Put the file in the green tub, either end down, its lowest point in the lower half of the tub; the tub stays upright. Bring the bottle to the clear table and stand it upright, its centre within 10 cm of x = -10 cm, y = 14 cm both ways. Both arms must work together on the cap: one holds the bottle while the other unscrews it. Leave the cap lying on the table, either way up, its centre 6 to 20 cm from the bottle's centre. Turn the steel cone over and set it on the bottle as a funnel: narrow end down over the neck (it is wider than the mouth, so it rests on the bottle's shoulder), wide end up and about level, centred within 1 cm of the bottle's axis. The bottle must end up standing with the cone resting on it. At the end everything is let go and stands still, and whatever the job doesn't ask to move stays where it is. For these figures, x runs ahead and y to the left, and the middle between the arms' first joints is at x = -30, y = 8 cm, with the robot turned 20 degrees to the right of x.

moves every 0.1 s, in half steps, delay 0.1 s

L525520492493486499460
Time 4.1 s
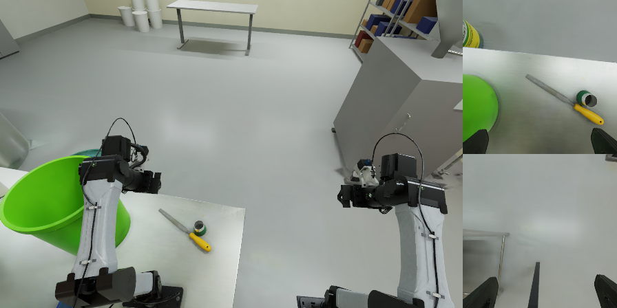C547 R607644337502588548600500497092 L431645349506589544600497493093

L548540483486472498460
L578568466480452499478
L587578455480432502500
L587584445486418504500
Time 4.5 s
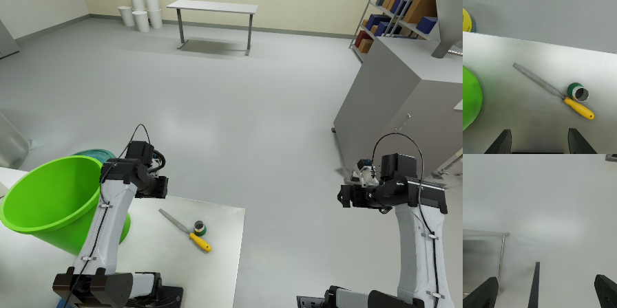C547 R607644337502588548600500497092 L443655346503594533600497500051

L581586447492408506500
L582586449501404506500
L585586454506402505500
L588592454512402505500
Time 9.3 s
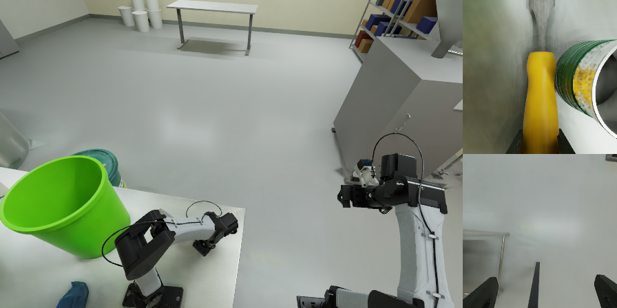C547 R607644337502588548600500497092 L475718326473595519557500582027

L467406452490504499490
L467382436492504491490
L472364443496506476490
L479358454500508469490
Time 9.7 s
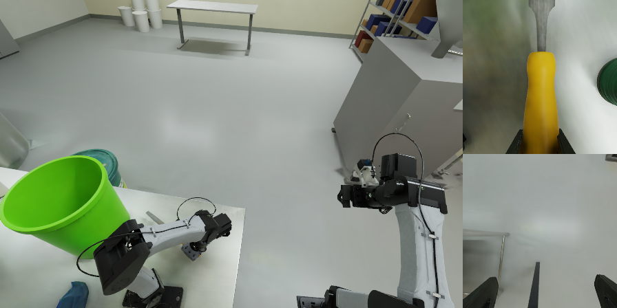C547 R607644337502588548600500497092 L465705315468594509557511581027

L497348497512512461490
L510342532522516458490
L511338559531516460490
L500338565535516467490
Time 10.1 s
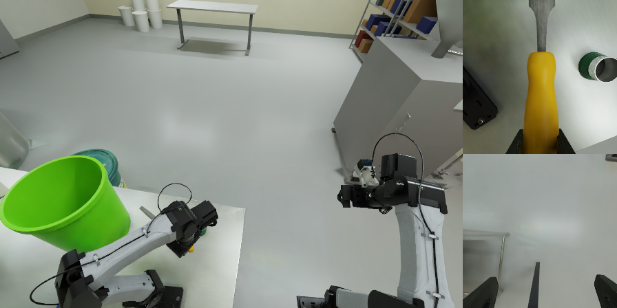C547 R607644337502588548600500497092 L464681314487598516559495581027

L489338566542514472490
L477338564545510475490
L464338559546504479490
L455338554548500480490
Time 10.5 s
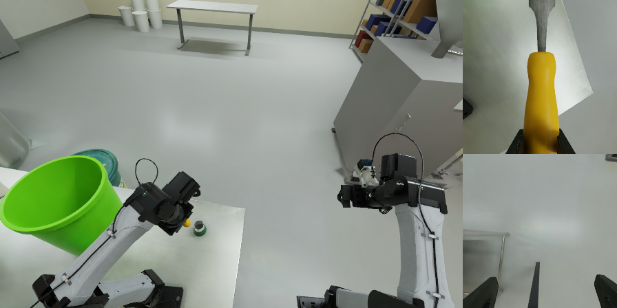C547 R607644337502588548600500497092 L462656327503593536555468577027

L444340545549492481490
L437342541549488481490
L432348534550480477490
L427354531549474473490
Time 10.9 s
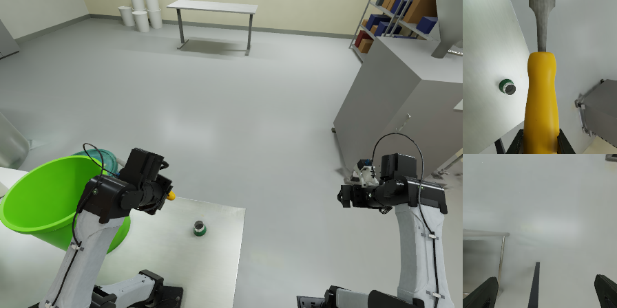C547 R607644337502588548600500497092 L450631336507580560540443572027

L431364526548470464490
L435372524546468458490
L441386518545470452490
L445392516545468446490
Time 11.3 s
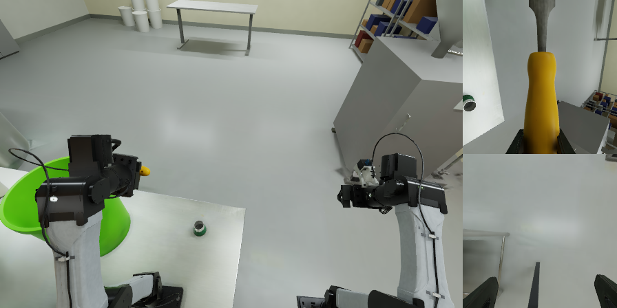C547 R607644337502588548600500497092 L433612342500563578509422562027

L447398508545470443490
L446398505547470440490
L444400498546470439490
L445402493546470439490
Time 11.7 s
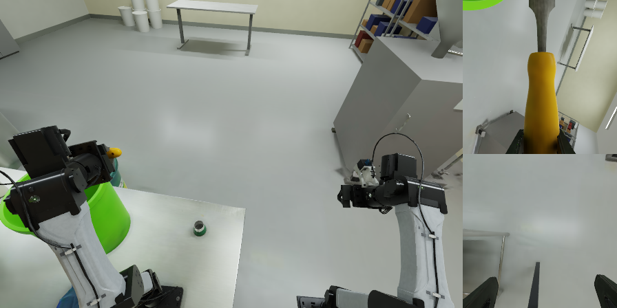C547 R607644337502588548600500497092 L417599344491546588471414542027

L458412491542476447490
L468422489538482454490
L496442489527494471490
L516456493520502485490
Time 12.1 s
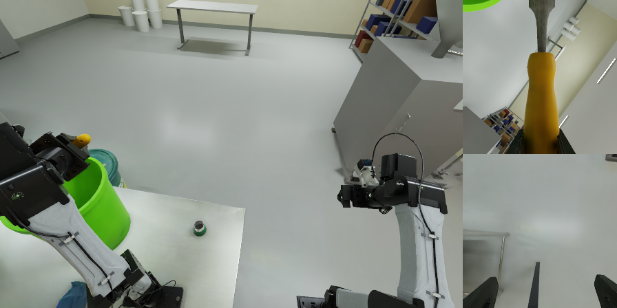C547 R607644337502588548600500497092 L403590344482534592441421518027

L528466495514508496490
L526470493512508502490
L525470492510508503490
L524472494510506506490
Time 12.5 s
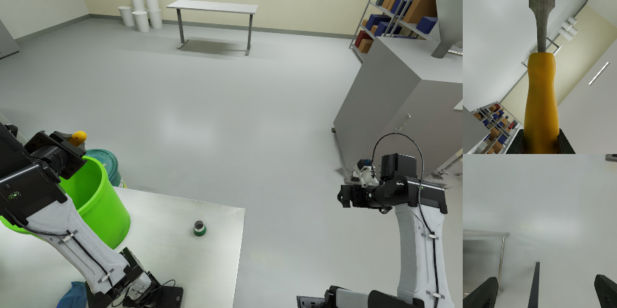C547 R607644337502588548600500497092 L403588344484533593436425515027

L522472492509506508490
L522474492508506506490
L522478492508506506490
L522476492508506506490
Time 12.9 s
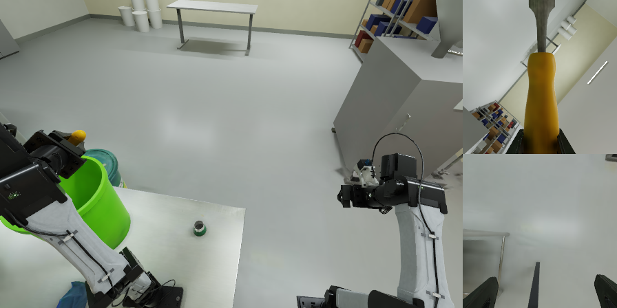C547 R607644337502588548600500497092 L403588344483532593436425514027

L522478492508506506490
L522478492508506506490
L522478492508506506490
L522478492508506506490
L522478492508506506490
L522478492508506506490
L522480492506506505490
L519484493505506504490
L514488496505504504490
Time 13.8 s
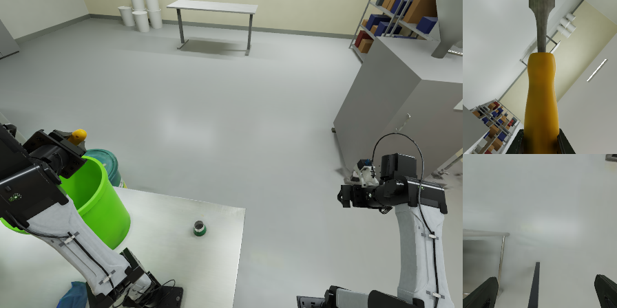C547 R607644337502588548600500497092 L405586344484530594437424514027

L510490498
L507494498
L504498498
hold
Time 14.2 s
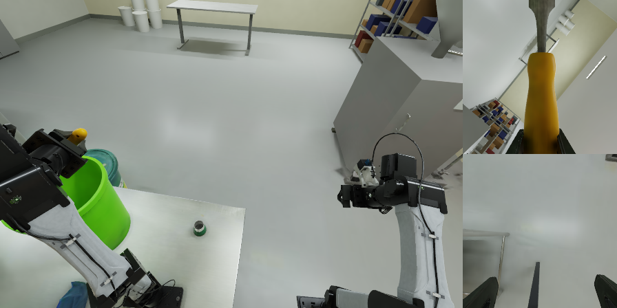C547 R607644337502588548600500497092 L406585343485528595438423513027

hold
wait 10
L481522513492500494490
L464546527485498487490
L443578543477498478490
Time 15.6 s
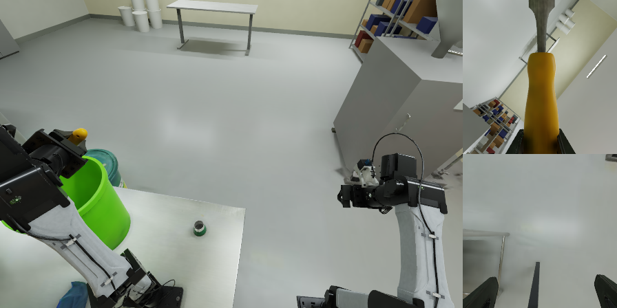C547 R607644337502588548600500497092 L406585343486528595437423514027

L429604553470498470490
L428618552469498466490
L430620546469498466490
L431618536470496464490
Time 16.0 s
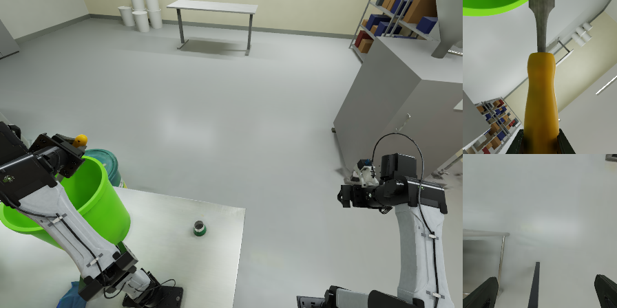C547 R607644337502588548600500497092 L396601351491543590426437523027

L432616532473496464490
L430618522474494463490
L430618515475492461490
L435618503475490461490
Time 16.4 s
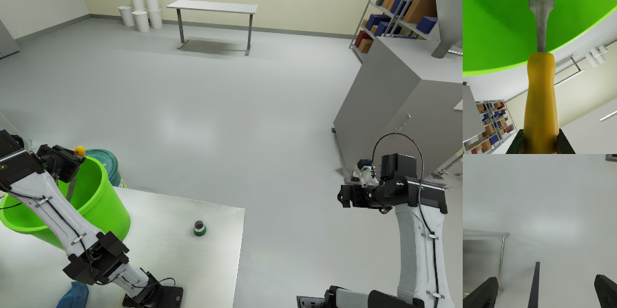C547 R607644337502588548600500497092 L383619356497557582415456528027

L439620498475490461490
L459628497470494464490
L474634499466496466490
L496632502465500476490
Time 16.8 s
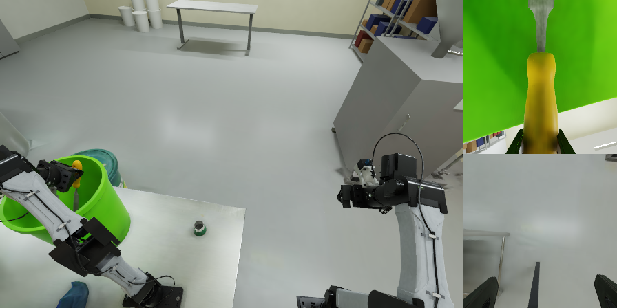C547 R607644337502588548600500497092 L374638355505568573407476528027

L509626502464504483490
L509598502475504492490
L509576505483504496490
L506560502488502498490
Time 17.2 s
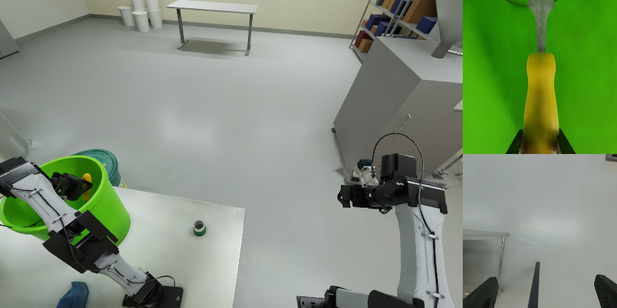C547 R607644337502588548600500497092 L373655355511577563405488530027

L507550501491502498490
L510530501494502498490
L513518497494502498490
L510518498493500496490
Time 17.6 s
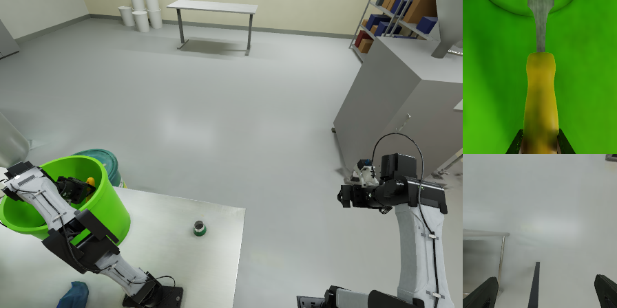C547 R607644337502588548600500497092 L373661355511577562406488531027

L510518498493500496490
L510518498493500496490
L510518498493500496490
L510518498493500496490
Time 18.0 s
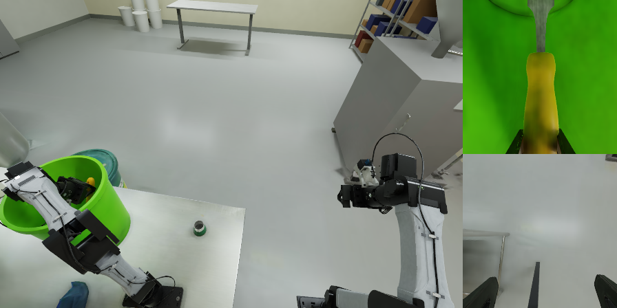C547 R607644337502588548600500497092 L373661355511577562406488531027

L508518499493500496490
L508518499493500496490
L508518499493500496490
L508518499493500496490
L508518499493500496490
L508518499493500496490
L507516498494500495490
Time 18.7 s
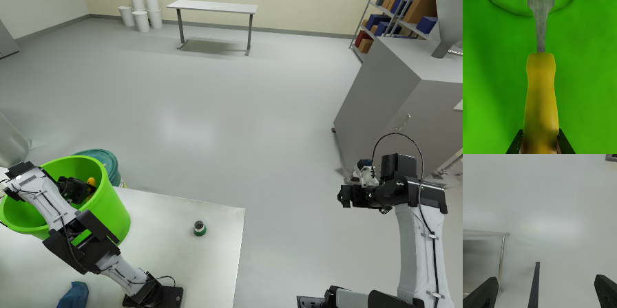C547 R607644337502588548600500497092 L374661356511578562406488531027

L504514495494500495490
L501512496495498496490
L501512496495498496490
L504512495494498495490
L501512496494498495490
L501512496495498496490
L501512496495498496490
L501512496497498495490
L501512496497498495490
L501512496497498495526
L503512497495498493526
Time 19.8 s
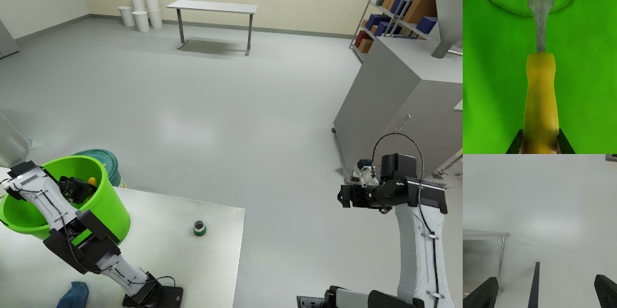C547 R607644337502588548600500497092 L374662356511578562406488532029

L501510496495498496521
hold
hold
hold
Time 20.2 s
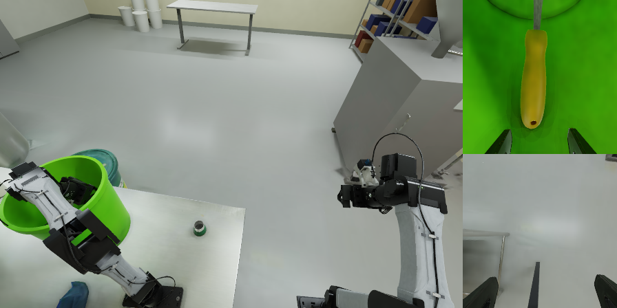C547 R607644337502588548600500497092 L374663355511579561406489532051

L496468489499502502500
L491436482499504504500
L486388498506516534500
L483362514511526559500
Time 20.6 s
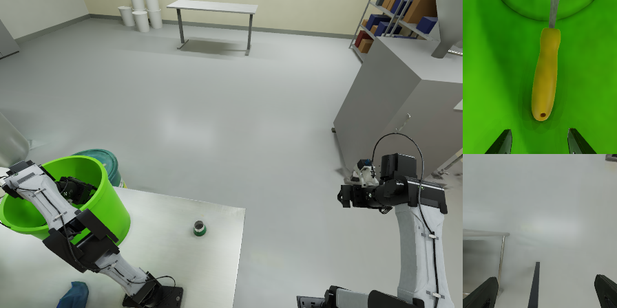C547 R607644337502588548600500497092 L376658353514580558406492533051

L486368507509532573500
L488384498506534580500
L480404446497528581500
L475400399492524584500
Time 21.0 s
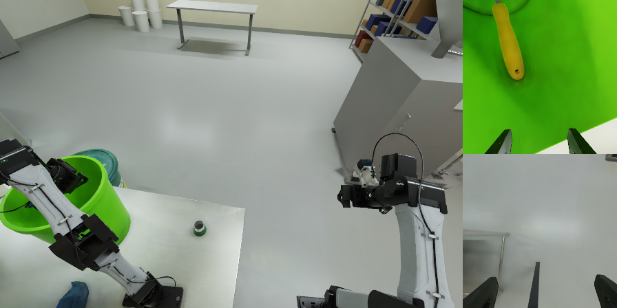C547 R607644337502588548600500497092 L373640354496579561419462545051

L474400356488522583500
L471408335482518581500
L475430333471520578500
L477448337462522573500
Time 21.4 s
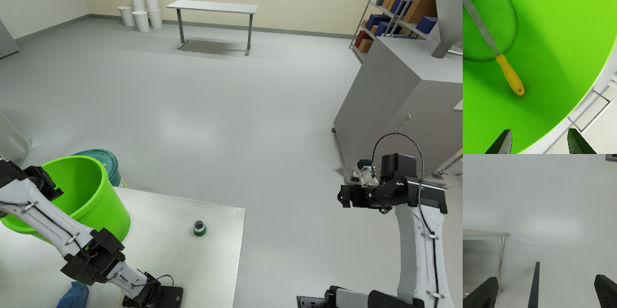C547 R607644337502588548600500497092 L369628332472577557440439552051

L481470336453524565500
L482484334446524559500
L485498337440528549500
L490504338436530543500
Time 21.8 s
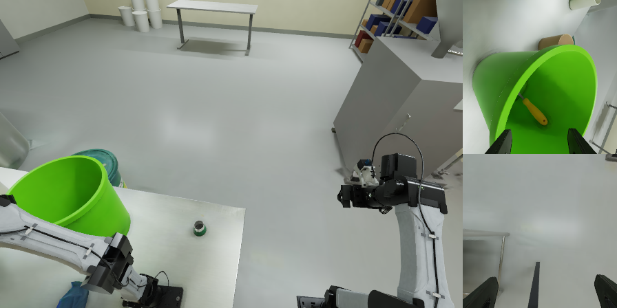C547 R607644337502588548600500497092 L364624303450575543461436567051

L499510340435532534500
L506514343434534529500
L513516347438536521514
L517516352439540517514
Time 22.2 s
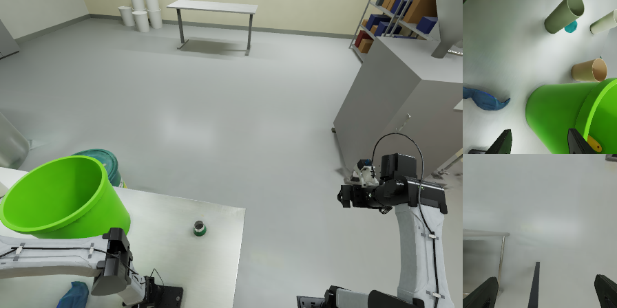C547 R607644337502588548600500497092 L362628272442578522472455585055

L518518354441542511507
L513526354444544505500
L508540356449546496500
L506546359451546490500
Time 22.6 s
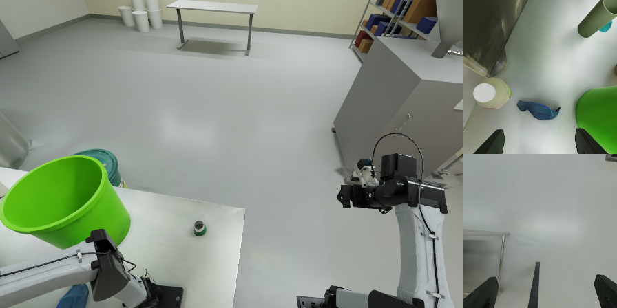C547 R607644337502588548600500497092 L366633245442581507483479596064

L493556408465540479500
L484564453476530469500
L486538483482520477500
L492510494486512491500
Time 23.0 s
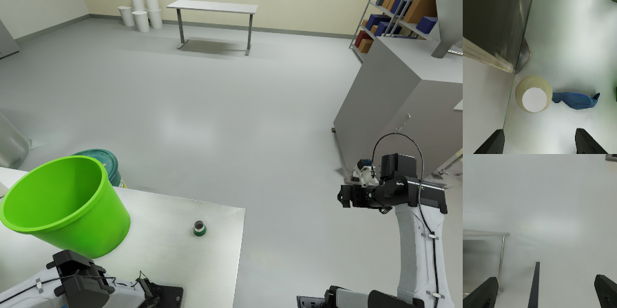C547 R607644337502588548600500497092 L365646230456590505496492600064

L499490494490506499500
L498486496492504504500
L496484499493504505500
L497484500493504505500
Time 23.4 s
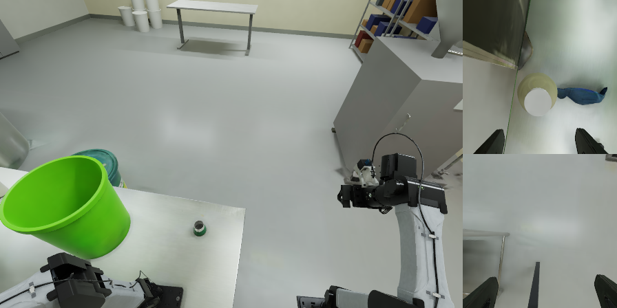C547 R607644337502588548600500497092 L365648230460591504498495600064

L496484502493504505500
L496484502495504506500
L496484502496504505500
L496484502495504506500
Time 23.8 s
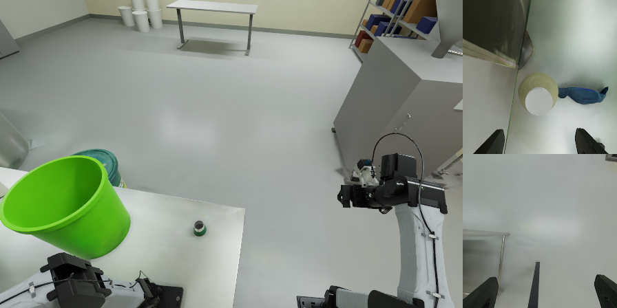C547 R607644337502588548600500497092 L365648230460592503498496600064

L494484501495504506500
L496484502496504505500
L496484502495504506500
L494484501495504506500
L496484502495504506500
L496484502495504506500
L496484502496504505500
L496484502496504505500
L494484501495504506500
L494484501495504506500
L494484501495504506500
L494484501495504506500
L494484501495504506500
L495484503495504506500
L496484502496504505500
L486500501496504499500
L479516500495504493500
L472534500496504489500
L468548494497502485500
L474552494500500482500
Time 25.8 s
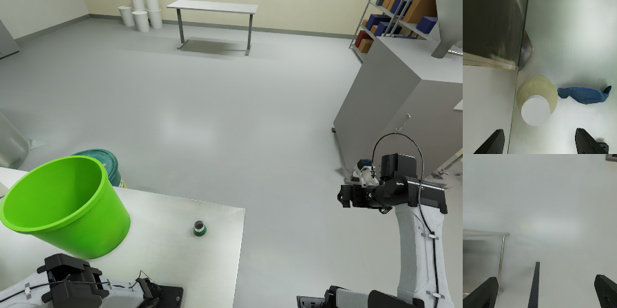C547 R607644337502588548600500497092 L363650230463593503502498600065

L477548494501498483500
L485532493501496490500
L491516495
L497506497
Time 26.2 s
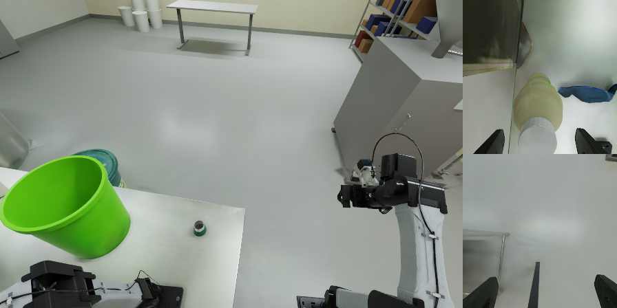C547 R607644337502588548600500497092 L360656230471596503503498600065

L496506499
L496504499
L494504501
L494504501
L494504501
L494504501
L494504501
L494504501
L494504501
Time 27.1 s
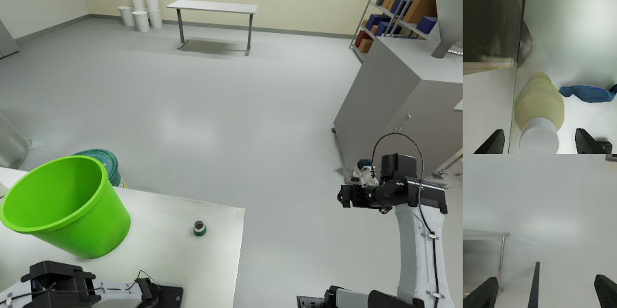C547 R607644337502588548600500497092 L360657229471596502502498600065

L497504500
hold
hold
hold
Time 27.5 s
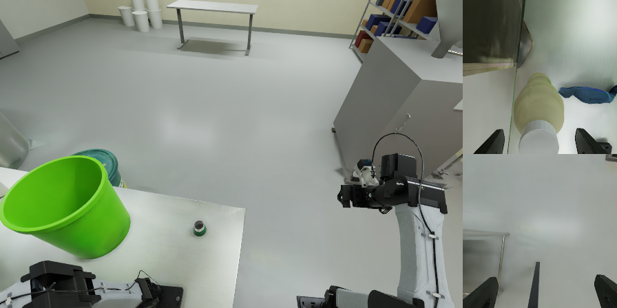C547 R607644337502588548600500497092 L359657230471596502501498600065

hold
L498500499500500500460
L498500499500500500460
L498500499500500500460
L497500500500502500470
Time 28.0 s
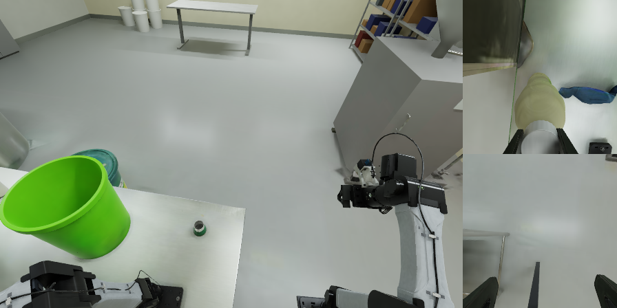C547 R607644337502588548600500497092 L359657230471596502501498600030

L498500499500502500471
L498500499500500500471
L504470514499502510490
L510438529499502520490
L521398565496504533490
L534362599494506545490
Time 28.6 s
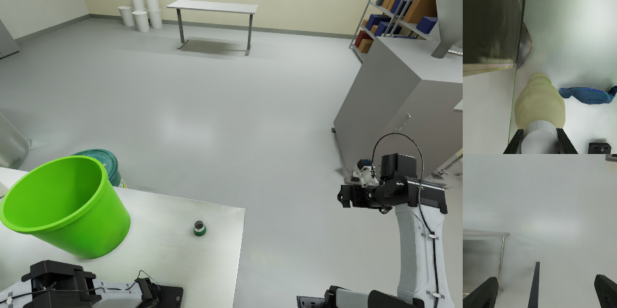C547 R607644337502588548600500497092 L360655231469595502501498600030

L551356632494510547490
L561374645499512541490
L571414648503516531490
L577438645506516524490
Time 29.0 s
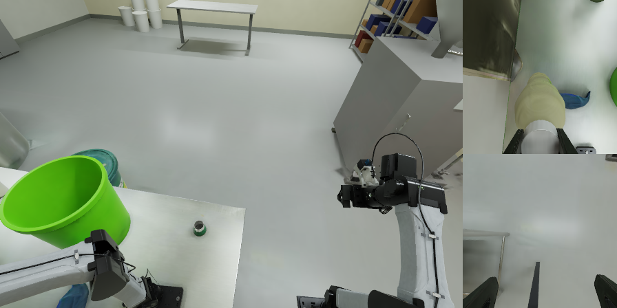C547 R607644337502588548600500497092 L367634250448585499507505600030

L589470643507520516490
L599490637507522511490
L609524622503526503490
L612548606499528494490
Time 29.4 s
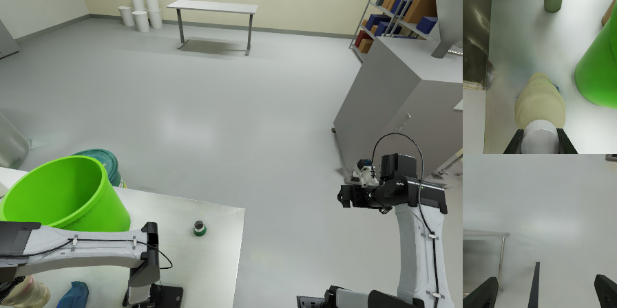C547 R607644337502588548600500497092 L381630276441580511524504597030

L611572588493538486490
L606582573487544484490
L595574561486550488490
L583558554488552493490
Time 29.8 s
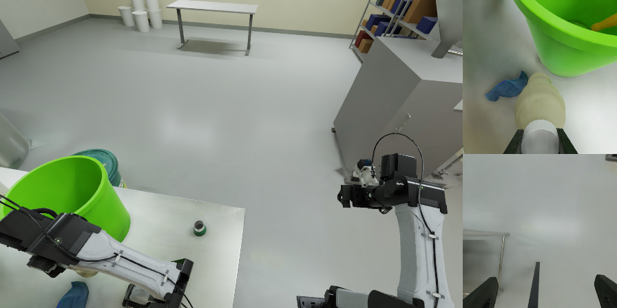C547 R607644337502588548600500497092 L400641295453584526554504584030

R469510497504488498500 L571534549494554495490
R435520493511478496500 L567514551500556497490
R395532485518464494500 L570496553507560498490
R377534475524458494500 L574486554511562496490
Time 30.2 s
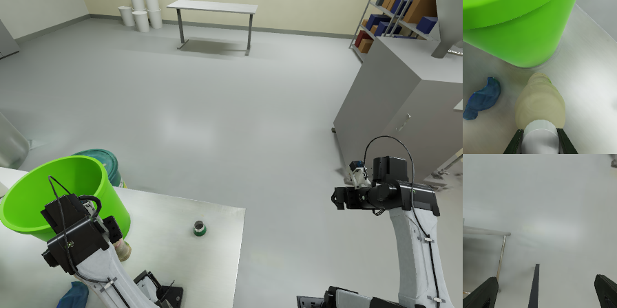C547 R600647338498586551600499506092 L413647306468587538581504558030

R373540472527456496500 L580474551515564494490
R377546470528456497500 L584464552519568493490
R379552467530456499500 L591454550524570494490
R385554463531458500500 L596448547526574493490
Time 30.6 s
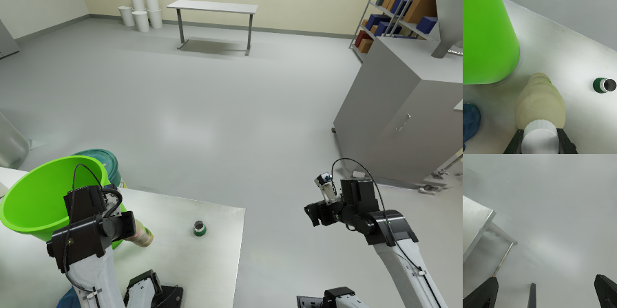C547 R577653334481575563593493537092 L425646315488586550597499526030

R391554461533460501500 L598448535528576495490
R397554461533460501500 L599448525528576495490
R401556459534462503500 L603454514528578497490
R404556456536462501500 L604460504530580499490
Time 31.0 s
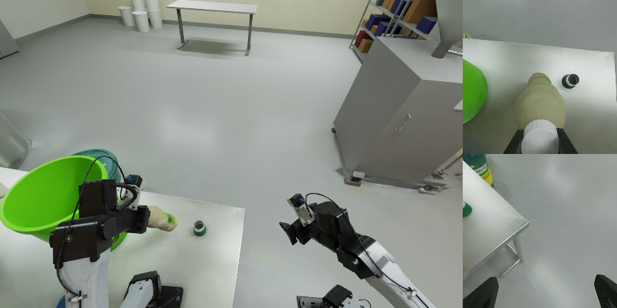C547 R555661328458559569578485560092 L440641322513580559599494486030

R406558450537460502500 L600470490530578502490
R409556450538460501500 L596482479529578503490
R414556441540460499500 L592500470525578505490
R416556435543460499500 L588512469523576506490
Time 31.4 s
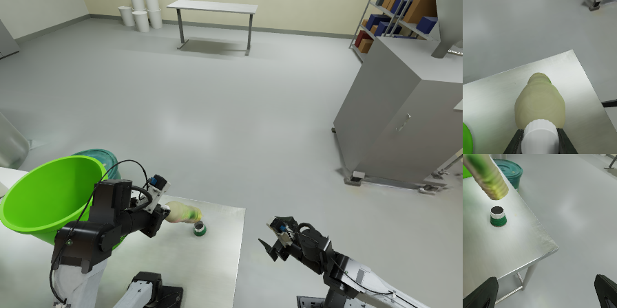C547 R536669320436539566561475575092 L456638322538572559584500446030

R417558431544462498500 L585524464524576509490
R419564432544462495500 L580530460524576509490
R428562471530478489500 L577542458523576514490
R437554513516490484500 L574548458523576514490
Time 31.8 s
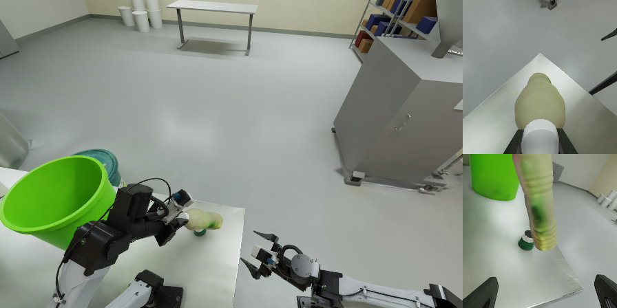C547 R519674309418518555545460580092 L471643318556568546556510417030

R464534522506500487500 L562546460520566514490
R480502512 L547540466518556513490
R486470507505500507500 L528520476515536507490
R486466507505500509500 L513506487510520503490
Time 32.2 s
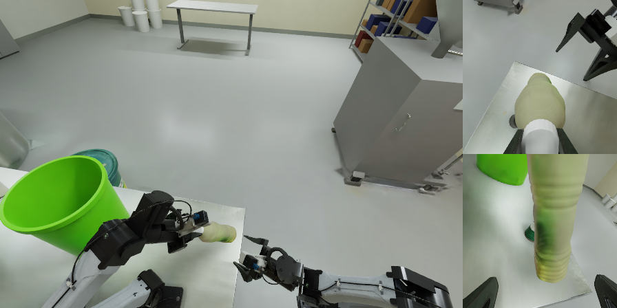C547 R514684310419525554538453580092 L481652313564570531525519405030

R489470507504500508500 L505496494507510501490
R489472507504500508500 L501494498506506499490
R489474507502500507500 L501494498506506499490
R489474507502500507500 L500494497506506499490
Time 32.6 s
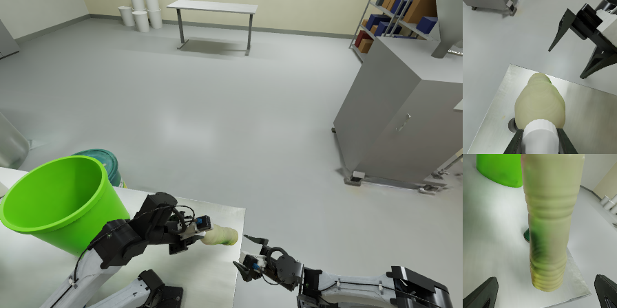C547 R514683310419524554539453579092 L482653312565571529520521404030

R489474507502500507500 L500494497506504499490
R489474507502500507500 L500494497504504498490
R489474507502500507500 L500492497504504498490
R489474507502500507500 L500492497504504498490
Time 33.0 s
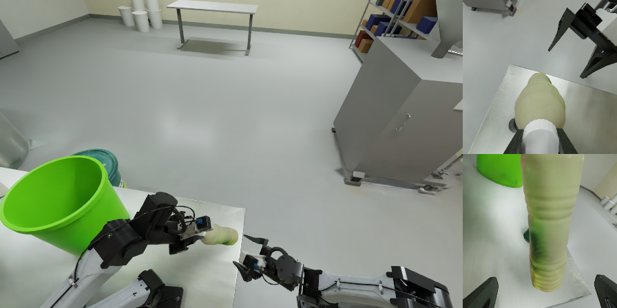C547 R514683310419523554539453579092 L482653312564571529519521404030

R492480504502500507500 L500494497504504498490
R494488501 L500494497504504498490
R497496500 L500494497
L500492497504504498490
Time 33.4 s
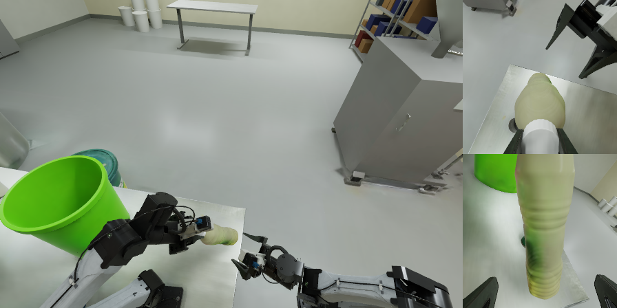C547 R513681311419521554540453579092 L482653312564571529519521404030

L500492497504504498490
L500494497
R497496500 L500494497
L500494497
